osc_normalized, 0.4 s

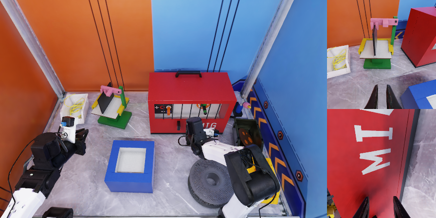R 415 -202 92, 80 0 -59, -59 -1 -80, 36. L 298 248 239, 91 -25 -34, -26 -96 0, 13. Camera -127 -58 873, 65 -1 -76, -1 -100 0

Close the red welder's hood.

[-0.167, -0.066, 0.224, -0.166, -0.058, 0.109, 0.24, 0.000, 0.000, 0.000, 0.000, 0.000, 0.000, 0.15]
